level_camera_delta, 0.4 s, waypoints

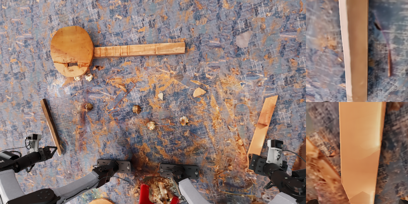R 332 733 -324, -1 100 1, 98 1 -18, 77. L -720 732 -367, 0 100 0, 96 0 28, 56. Camera 803, -19 98 -12, 98 19 0

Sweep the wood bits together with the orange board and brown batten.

R501553500500502500499 L498551499500499500499
